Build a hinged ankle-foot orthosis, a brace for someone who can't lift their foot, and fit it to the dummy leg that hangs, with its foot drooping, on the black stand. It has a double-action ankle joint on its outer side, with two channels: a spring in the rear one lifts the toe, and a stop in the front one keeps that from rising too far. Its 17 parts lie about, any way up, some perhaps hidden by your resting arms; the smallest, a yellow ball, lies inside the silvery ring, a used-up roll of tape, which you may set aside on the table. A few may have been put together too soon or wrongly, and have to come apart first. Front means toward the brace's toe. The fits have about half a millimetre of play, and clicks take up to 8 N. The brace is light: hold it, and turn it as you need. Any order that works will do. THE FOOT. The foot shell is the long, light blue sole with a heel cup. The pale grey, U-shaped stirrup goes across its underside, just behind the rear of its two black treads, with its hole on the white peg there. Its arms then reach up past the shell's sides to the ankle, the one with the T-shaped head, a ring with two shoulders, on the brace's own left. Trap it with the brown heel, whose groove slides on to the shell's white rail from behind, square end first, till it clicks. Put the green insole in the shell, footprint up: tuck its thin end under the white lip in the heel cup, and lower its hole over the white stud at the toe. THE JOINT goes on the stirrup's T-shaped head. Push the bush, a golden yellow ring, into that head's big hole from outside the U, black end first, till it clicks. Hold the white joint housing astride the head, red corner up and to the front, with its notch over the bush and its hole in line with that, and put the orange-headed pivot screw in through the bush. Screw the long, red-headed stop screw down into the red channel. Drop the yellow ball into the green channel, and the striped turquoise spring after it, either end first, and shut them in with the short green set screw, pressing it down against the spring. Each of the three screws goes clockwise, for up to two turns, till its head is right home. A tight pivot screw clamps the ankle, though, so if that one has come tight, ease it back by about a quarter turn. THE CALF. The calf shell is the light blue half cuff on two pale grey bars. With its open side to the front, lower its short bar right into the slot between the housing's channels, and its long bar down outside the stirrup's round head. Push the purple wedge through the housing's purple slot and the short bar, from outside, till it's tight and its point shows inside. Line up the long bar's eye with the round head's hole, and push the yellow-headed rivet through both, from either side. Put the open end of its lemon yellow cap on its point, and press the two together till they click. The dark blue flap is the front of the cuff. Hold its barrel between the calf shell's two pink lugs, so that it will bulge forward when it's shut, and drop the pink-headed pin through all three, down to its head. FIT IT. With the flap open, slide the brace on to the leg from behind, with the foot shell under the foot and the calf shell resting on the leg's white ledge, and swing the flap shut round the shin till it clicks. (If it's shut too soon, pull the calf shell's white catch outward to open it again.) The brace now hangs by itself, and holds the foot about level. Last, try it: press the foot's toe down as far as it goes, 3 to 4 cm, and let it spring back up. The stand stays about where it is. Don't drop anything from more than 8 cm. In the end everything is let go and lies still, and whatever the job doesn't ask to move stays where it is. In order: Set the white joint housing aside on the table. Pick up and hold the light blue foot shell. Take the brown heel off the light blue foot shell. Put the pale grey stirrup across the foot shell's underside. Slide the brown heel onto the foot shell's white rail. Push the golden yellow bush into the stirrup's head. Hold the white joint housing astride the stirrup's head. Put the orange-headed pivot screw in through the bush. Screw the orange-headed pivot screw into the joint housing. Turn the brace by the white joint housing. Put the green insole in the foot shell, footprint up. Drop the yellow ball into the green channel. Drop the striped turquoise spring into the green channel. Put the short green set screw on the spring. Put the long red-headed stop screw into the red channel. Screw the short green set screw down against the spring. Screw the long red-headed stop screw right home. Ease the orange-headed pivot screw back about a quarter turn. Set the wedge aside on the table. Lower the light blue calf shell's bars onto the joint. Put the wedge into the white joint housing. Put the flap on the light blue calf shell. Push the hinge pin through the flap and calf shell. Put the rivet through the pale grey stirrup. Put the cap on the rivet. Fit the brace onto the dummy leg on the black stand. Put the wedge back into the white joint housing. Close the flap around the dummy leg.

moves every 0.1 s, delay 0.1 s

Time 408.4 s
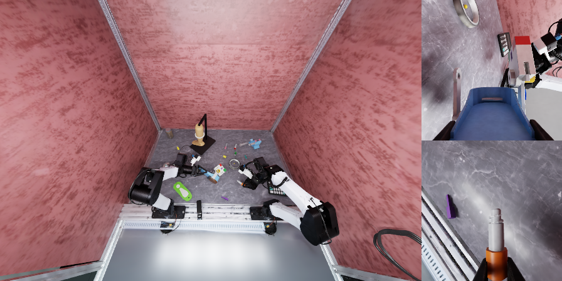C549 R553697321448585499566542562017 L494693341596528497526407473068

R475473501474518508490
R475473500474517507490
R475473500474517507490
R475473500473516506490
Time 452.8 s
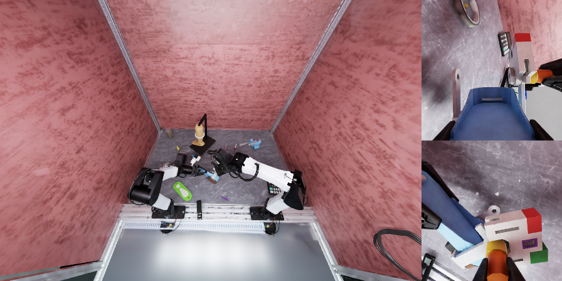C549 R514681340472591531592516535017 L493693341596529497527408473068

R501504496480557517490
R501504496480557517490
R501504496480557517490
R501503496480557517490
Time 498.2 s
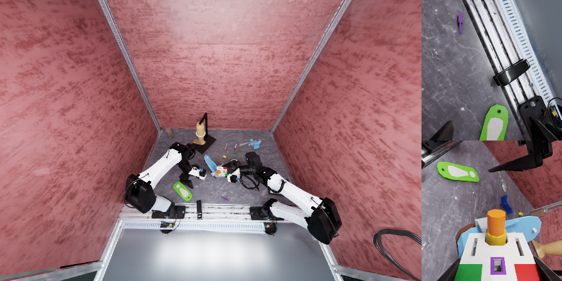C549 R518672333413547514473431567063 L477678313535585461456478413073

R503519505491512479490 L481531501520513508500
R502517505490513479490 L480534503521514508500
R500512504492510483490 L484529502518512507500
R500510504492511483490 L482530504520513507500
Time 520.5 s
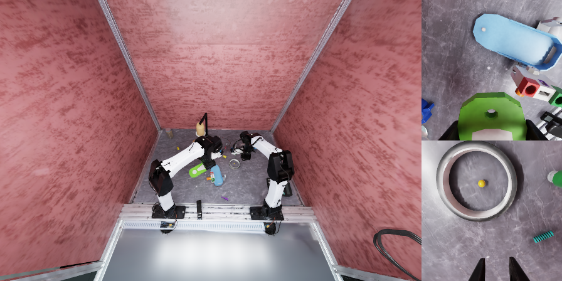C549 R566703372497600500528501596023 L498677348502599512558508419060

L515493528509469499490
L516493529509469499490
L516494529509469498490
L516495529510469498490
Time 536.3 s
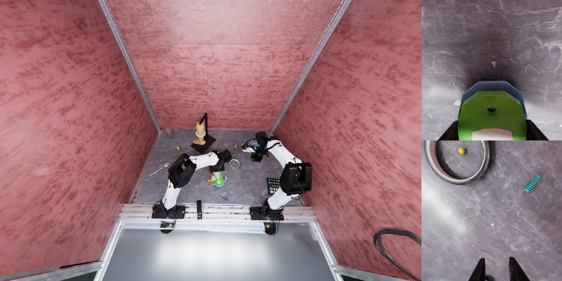C549 R580693365490599512557496582023 L512713355499598519599498517061

L500507502
L500507501
L500506501
L500504501
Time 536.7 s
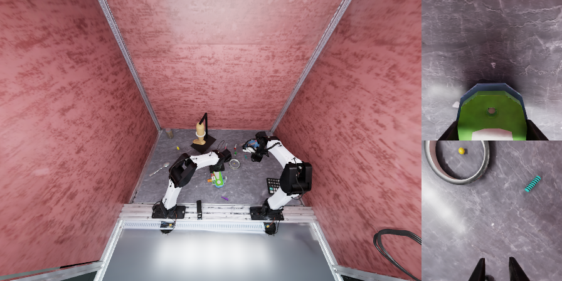C549 R580693365490599512557496582023 L512714355499598517599499517061

L500502501
L500502501
L500502501
L500502501
L500502501
L501501500500500500490
L501500500
L501500500500501500514
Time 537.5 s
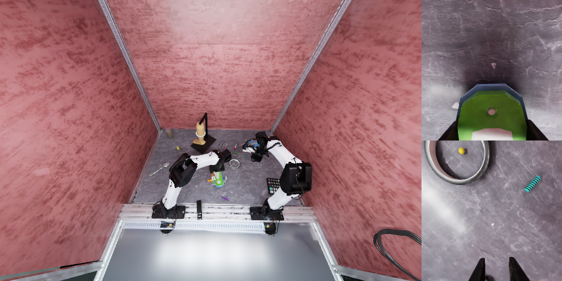C549 R580693365490599512557496582023 L512714355498599517599499517060

L501500500501501500510
L501499500501501500506
L501497500
L502495500
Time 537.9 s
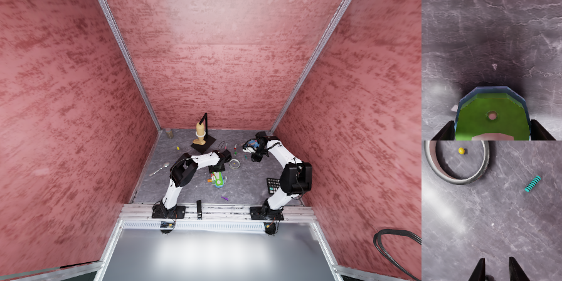C549 R580693365490599512557496582023 L512715355497599516599500516070

L502495500
L501495500
L501495501
L500495501
L501484498
L501473495
L501463494
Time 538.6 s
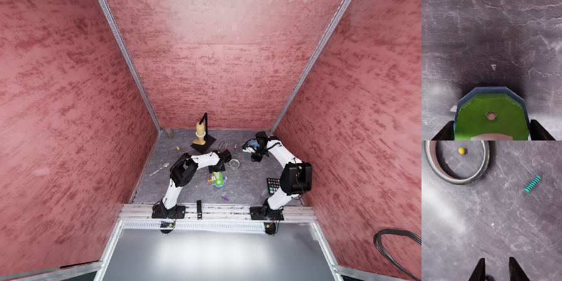C549 R580693365490599512557496582023 L512714355498599516599500516070

L502455493
L503464496
L500477497
L498489497
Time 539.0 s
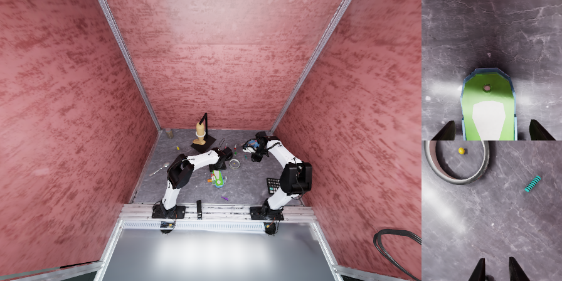C549 R580693365490599512557496582023 L513705354500598518599498515070

L498493498
L500492500
L501492501
L502494501
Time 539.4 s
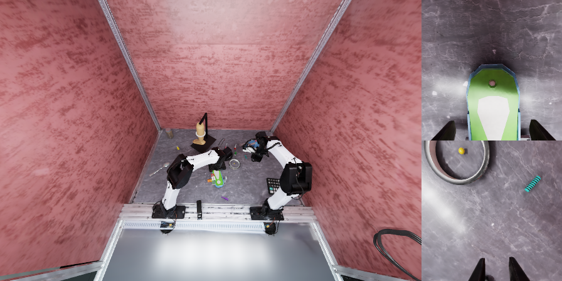C549 R580693365490599512557496582023 L512704353498599517599499516070

L501497500
L501498500
L501498500
L501498501
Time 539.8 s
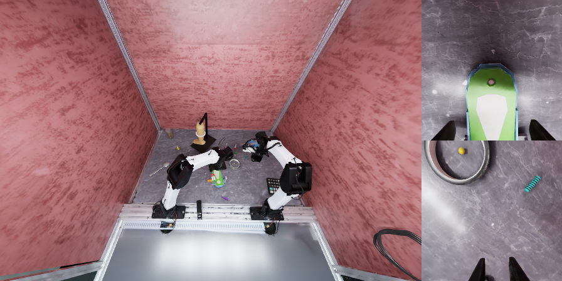C549 R580693365490599512557496582023 L512704353498598517599499516070

L501498501
hold
hold
hold
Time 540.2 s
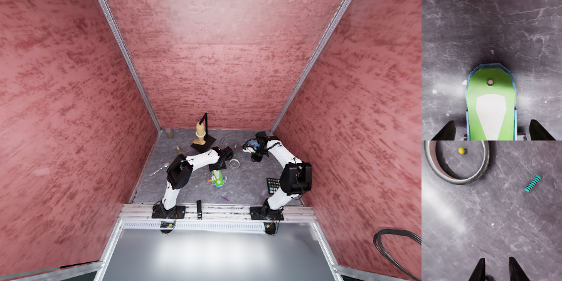C549 R580693365490599512557496582023 L513703353498598518599499516070

hold
L501489496499508501512
L502477493499516503512
L502467489499523504507
L501463485499527505500
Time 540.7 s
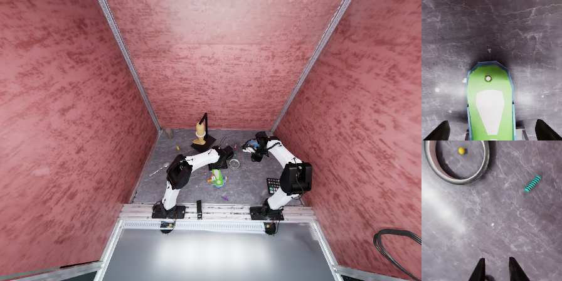C549 R580693365490599512557496582023 L514697353500598519600499507081

L496466482498529507500
L493468481498530509500
L491470481497530509500
L490470481498530509500
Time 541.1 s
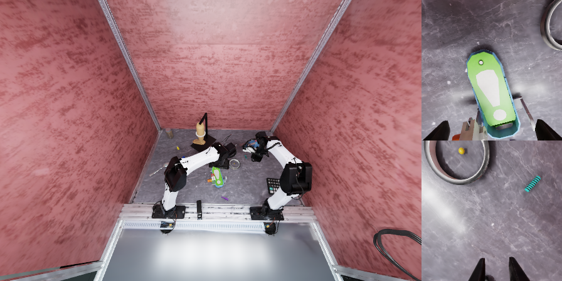C549 R580693365490599512557496582023 L515685348501598519598503480081

L489469481498530509500
L488469480498530509500
L489477480498530509500
L488487481498530509500
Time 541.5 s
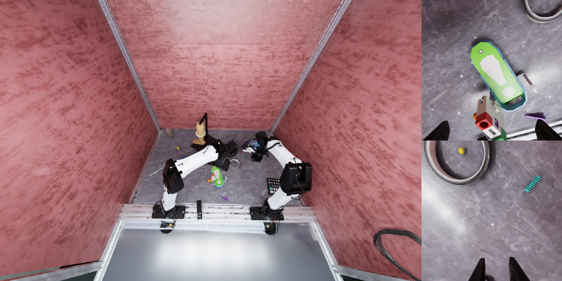C549 R580693365490599512557496582023 L514674343501598519589508454081

L490501482497530510500
L492511485498530509500
R487507502499496499500 L493520486498530509500
R474514505498492498500 L494524486498530508500
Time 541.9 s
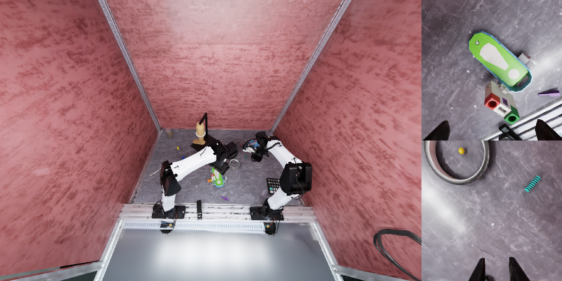C549 R580693365490599512557496582023 L510673337498598517572514432081

R475514505498492498500 L500518493499522505500
R470520508497491498500 L502515495500520503500
R469522511497491497500 L502516496500520503500
R467523513498490496500 L500518493499520503500
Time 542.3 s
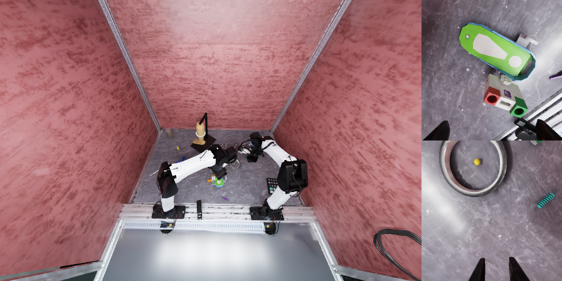C549 R571697366491599507549498587023 L509676334497598517556516418081

R462525512497489496500 L499518492499520504500
R466523511498490496500 L500517493499519503500
R470520511498492496500 L500516494499518503500
R475518508498493497500 L500515496500515502500
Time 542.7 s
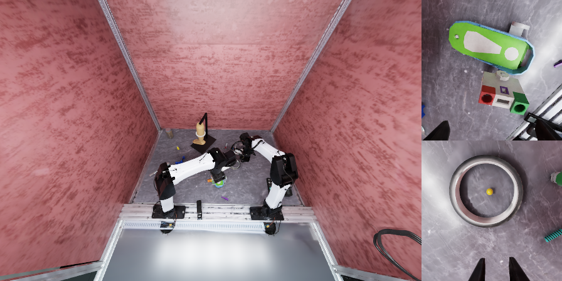C549 R560703369494600504537499593023 L508680331496599516540517410081

R480516506498494497500 L501515496500514502500
R484515504498495497500 L501514496500513502500
R486514504498496498500 L501513496499512502500
R487513503498496498500 L500513497499510502500
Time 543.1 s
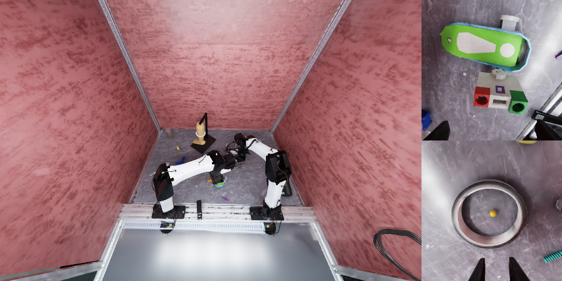C549 R555706371495600502532499595023 L507682330497598517529517406081

R489512502498497498500 L500512497499509501500
R489512501498497498500 L500512497499508501500
R489512501498496498500 L500512496499508501500
R489512501498496498500 L500512496499508502500
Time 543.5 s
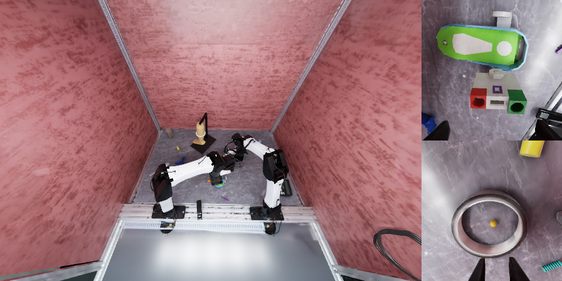C549 R553707372496600502530499595023 L507683329497598517523517404081

R492511500498497498500 L501511497499506501500
R494510499498498498500 L501510498499504501500
R496508499 L501509499499503501500
R497508499 L501509499
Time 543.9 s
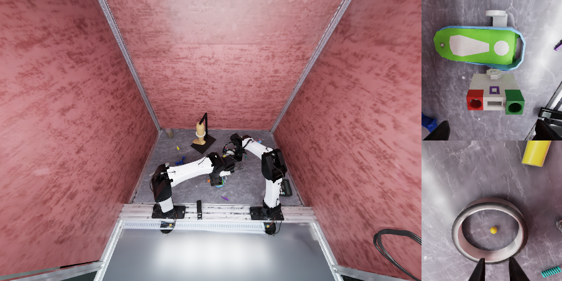C549 R551708372496600502529499596023 L507683328497598517519517403081

R497508498 L500509499
R497509498 L500508499
R497508498 L501506499
R498505499 L502503500
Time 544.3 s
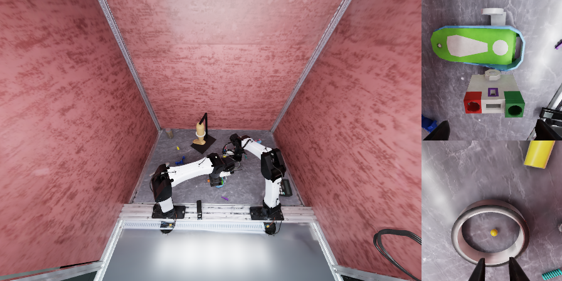C549 R551710372498600500528500596023 L507685328497598517517517403081

L501502500
L500502499
L500502499
L500502499
L500502499
L500502499
L500502499
L500502500
L500502500
L500502500
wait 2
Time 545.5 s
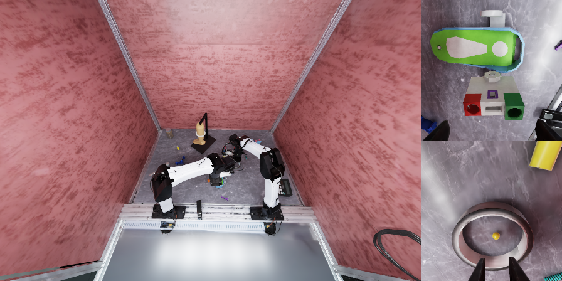C549 R550710372498600500528501596023 L507685328497599517517517403081

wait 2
L500510503
L499519505501499499500
L499519505
L502517506
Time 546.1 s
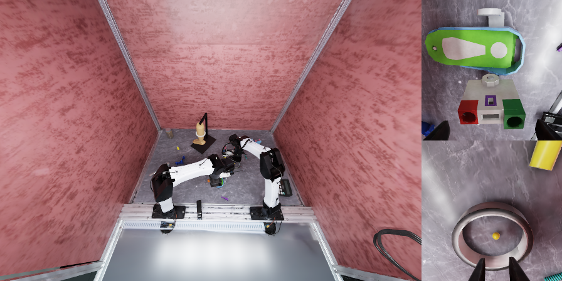C549 R550710372498600500528501596023 L506690328496599516517517403081

L505513508502499497500
L504514509502499497500
L502513508
L502508507
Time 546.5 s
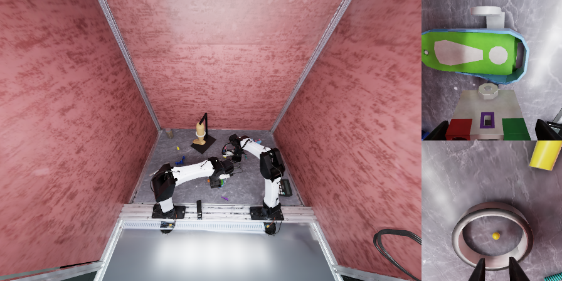C549 R550710372498600500528501596023 L507695329497599517517517403081

L502506506
L502507506
L500509506
L499509506
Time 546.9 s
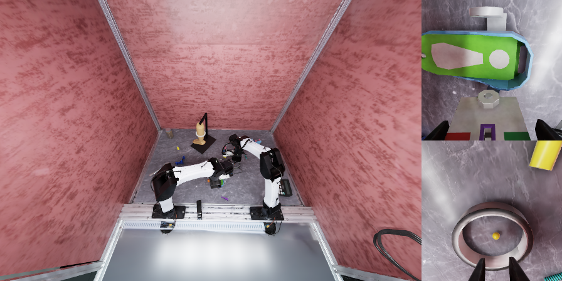C549 R550710372498600500528501596023 L507697329498598517518517403081

L500507505
L500503505
L500501504
L500500504
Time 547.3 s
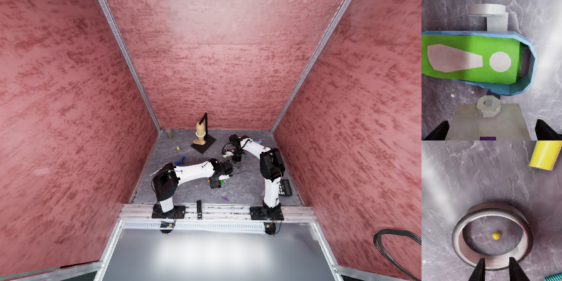C549 R550710372498600500528501596023 L507699330498598517518517403081

L499500503
L499500503
L499500503
hold
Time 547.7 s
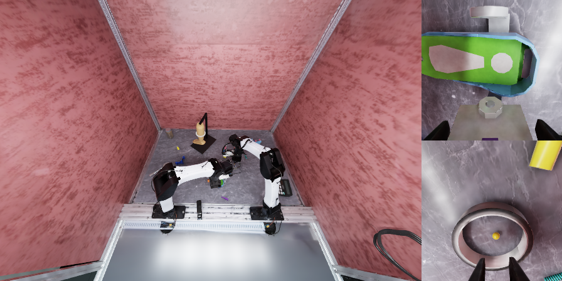C549 R550710372498600500528501596023 L507699330498598517518518403081

hold
hold
L500500500500500500460
L500500500500500500460
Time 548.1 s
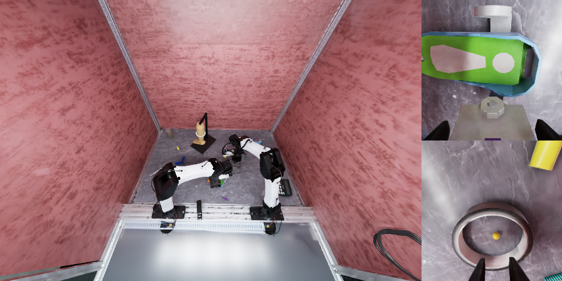C549 R550710372498600500528501596023 L507699331498598517518517403063

L500500500500500500460
L500500500500500500460
L500500500500500500460
hold
